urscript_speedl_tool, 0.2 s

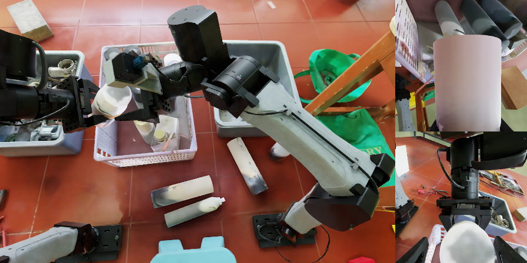R -139 330 211, -95 28 -15, -23 -29 93, 80. L -191 410 233, 55 74 37, -21 -31 93, 48. Camera 717, 4 92 39, 100 -4 0

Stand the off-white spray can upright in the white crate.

speedl(in_tool([0.000, 0.001, 0.042, 0.00, 0.00, 0.00]), a=5) # right
rq_move(51) # right
speedl(in_tool([0.000, 0.000, 0.000, 0.00, 0.00, 0.00]), a=5) # left
rq_move(240) # left
